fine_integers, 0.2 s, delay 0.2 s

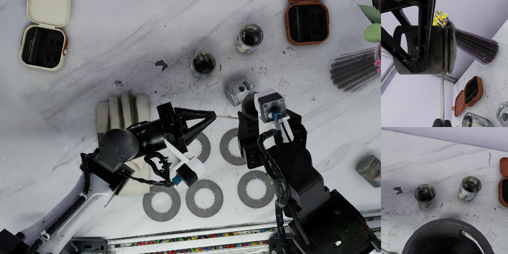R 328 -124 257, 77 20 -60, 29 -95 6, 57. L 324 -37 214, 32 -95 2, -41 -16 -90, 2. Camera 274 12 865, 5 -2 -100, -1 -100 2
32849,-12410,25720,-27078,-4478,-13583,5697,32413,-3719,21368,8117,-19772,21779,199

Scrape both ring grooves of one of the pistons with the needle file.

32630,-12256,25788,-26977,-4513,-13544,1651,32479,-3781,20983,8156,-19788,21521,0
